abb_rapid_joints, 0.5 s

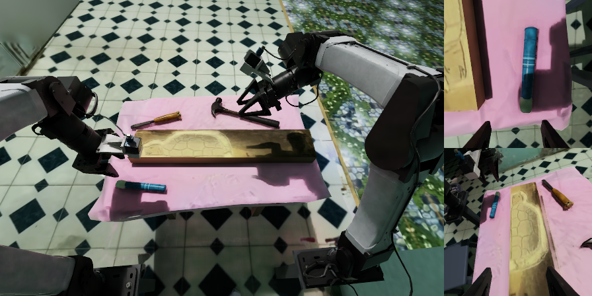R joints 11 116 104 -70 -57 -62, 378 -82 193, -9 84 -53, 96 -7 -28, 60. L joints 0 91 69 -69 15 96, 269 259 102, -3 -25 -97, -99 11 0, 53. Camera -8 21 583, 55 -8 -83, -8 -100 4
T_ROB_R: MoveAbsJ [11.0,116.4,103.7,-69.8,-57.0,-61.9], vmax, fine, tool0;
T_ROB_R: g_MoveTo 59.9;
T_ROB_L: MoveAbsJ [0.2,91.4,68.5,-68.8,14.6,96.5], vmax, fine, tool0;
T_ROB_L: g_MoveTo 52.9;

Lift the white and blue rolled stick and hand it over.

T_ROB_R: MoveAbsJ [12.7,116.4,97.4,-65.7,-55.9,-61.6], vmax, fine, tool0;
T_ROB_R: g_MoveTo 60.5;
T_ROB_L: MoveAbsJ [0.0,89.2,61.1,-63.8,9.7,99.8], vmax, fine, tool0;
T_ROB_L: g_MoveTo 53.7;
